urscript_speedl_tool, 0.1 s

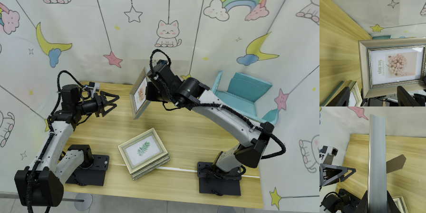R -33 648 401, -46 73 50, 88 44 16, 20. L -193 746 408, 85 34 41, 33 -94 8, 64. Camera 955, 0 89 46, 100 -1 0

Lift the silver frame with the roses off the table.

speedl(in_tool([-0.021, -0.013, 0.020, 0.00, -0.03, -0.01]), a=5) # right
rq_move(255) # right
speedl(in_tool([0.000, 0.000, 0.000, 0.00, 0.00, 0.00]), a=5) # left
rq_move(82) # left
